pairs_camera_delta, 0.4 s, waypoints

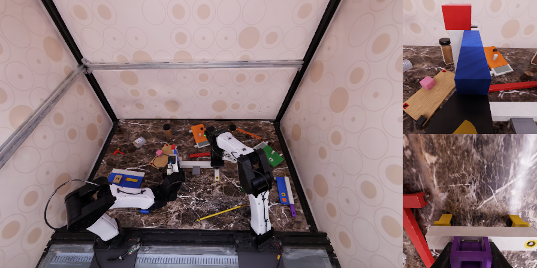R 83 163 932, 2 63 77, -2 77 -63, 38. L -123 149 859, 3 -58 82, 100 0 -3, 10. Camera 885, -1 -64 -77

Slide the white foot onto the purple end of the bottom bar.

R: position x=-13 y=+2 z=-1 rotation rx=-0.7 ry=+0.3 rz=+0.3 grip=-38 | L: position x=+0 y=+0 z=+0 rotation rx=+0.0 ry=-0.1 rz=-0.1 grip=-10
